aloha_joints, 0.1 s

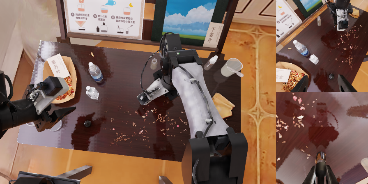R joints 15 119 94 -64 0 -116, 384 -125 44, 0 1 -100, 76 65 0, 18. L joints 5 63 58 -53 38 44, 269 153 206, 46 -57 -68, -77 -63 2, 53. Camera 179 -53 760, 24 3 -97, 14 -99 0
[0.089, 1.107, 1.021, -0.928, 0.669, 0.774, 0.57, 0.259, 2.084, 1.638, -1.114, 0.007, -2.021, 0.20]

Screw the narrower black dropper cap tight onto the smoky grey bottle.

[0.089, 1.107, 1.021, -0.928, 0.669, 0.774, 0.58, 0.262, 2.093, 1.637, -1.119, 0.010, -1.996, 0.15]
